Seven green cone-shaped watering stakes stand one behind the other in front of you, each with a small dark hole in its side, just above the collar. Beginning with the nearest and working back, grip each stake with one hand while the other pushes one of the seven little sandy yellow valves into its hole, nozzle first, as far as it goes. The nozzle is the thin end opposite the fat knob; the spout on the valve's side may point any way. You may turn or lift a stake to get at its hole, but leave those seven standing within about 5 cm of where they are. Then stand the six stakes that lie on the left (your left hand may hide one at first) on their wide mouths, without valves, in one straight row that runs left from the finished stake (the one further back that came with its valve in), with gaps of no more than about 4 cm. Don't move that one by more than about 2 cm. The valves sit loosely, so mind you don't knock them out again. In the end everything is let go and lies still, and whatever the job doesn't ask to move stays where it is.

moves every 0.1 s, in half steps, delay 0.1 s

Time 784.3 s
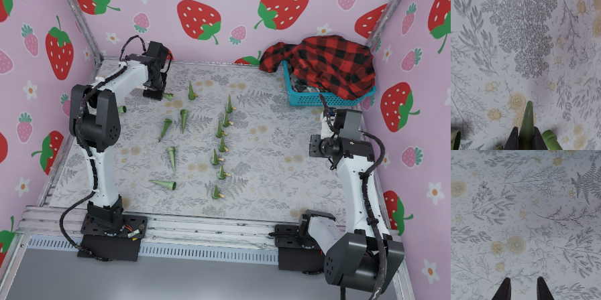C560 R579682360503583556600501494022 L442696424486589543524461589012

L514446541540530540490
L515448543540530540490
L515448545540530540490
L515446545540530540490
L517444545542530540490
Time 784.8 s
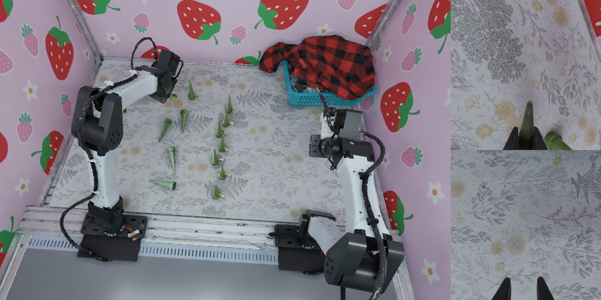C560 R579682360503583556600501494022 L446697427478578559553459574012

L517442545542528536490
L517440545542526534490
L517438545542524532490
L517438543542524530490
L516440539540522528490
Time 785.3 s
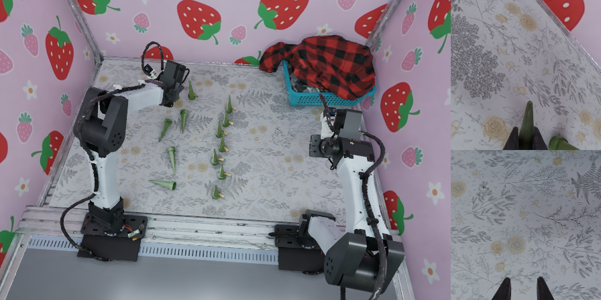C560 R579682360503583556600501494022 L449698430476566571572463558012

L516442537538520526490
L516444535537518524490
L516448533535518522490
L516456529533518520490
L514460529531516520490
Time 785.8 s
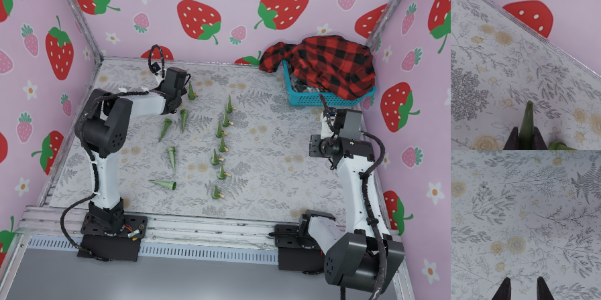C560 R579682360503583556600501494022 L452697433479552583586470540012

L516464529529516520490
L516470527529516520490
L516480525527516520490
L515488521525516519490
L517486523525518519490
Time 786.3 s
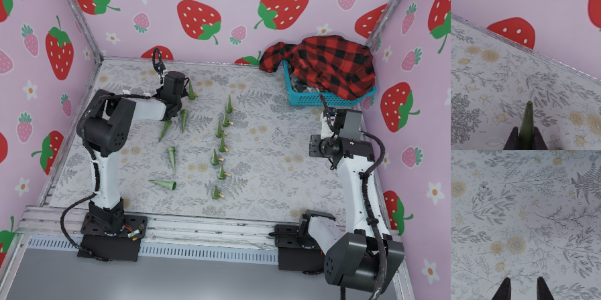C560 R579682360503583556600501494022 L453697435482541590594479528012

L519482523527520516490
L519482523527520516490
L519482521527520516490
L515484521527518514490
L515484519525516513490
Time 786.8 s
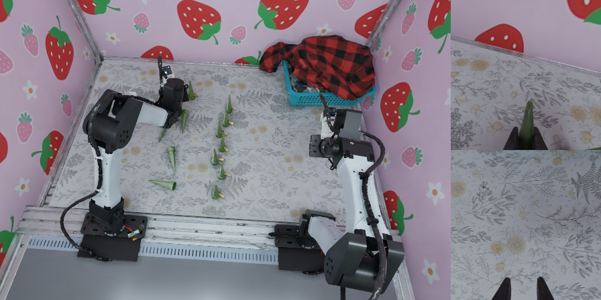C560 R579682360503583556600501494022 L455700436489533594598490515012

L513480517523512509490
L511480515520510505490
L509482513518508501490
L507486512516506499490
L503488510514504499490
